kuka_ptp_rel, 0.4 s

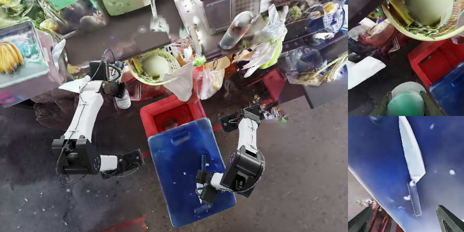R joints 133 133 55 -5 -3 -11, -241 -62 -244, -13 7 -99, 58 82 -1, 92. L joints -19 96 66 -44 5 19, 330 177 -11, 24 -18 -95, -63 -78 -1, 39. Camera 4 -1 867, 13 -1 -99, -35 -94 -4

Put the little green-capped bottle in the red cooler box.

R: PTP_REL {A1 4.65, A2 7.20, A3 9.69, A4 0.40, A5 -1.84, A6 -2.77}
R: GRIP(92.2)
L: PTP_REL {A1 -6.40, A2 -0.21, A3 -9.32, A4 7.25, A5 -0.97, A6 0.50}
L: GRIP(0.0)
